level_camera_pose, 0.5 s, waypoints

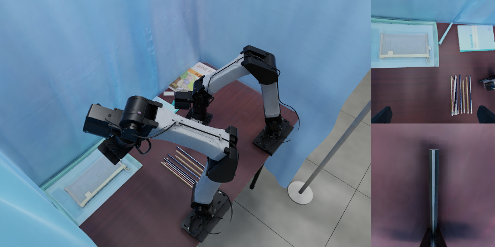R 45 991 720, 0 100 0, -90 0 43, 6. L -190 668 443, -30 85 43, 66 -14 74, 94. Camera 1005, -1 80 60, 100 1 0
R511748430500600500410500543006 L453667361470585543566486574094

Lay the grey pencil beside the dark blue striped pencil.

R511735429500600500412500548000 L453667361470585543566486574095
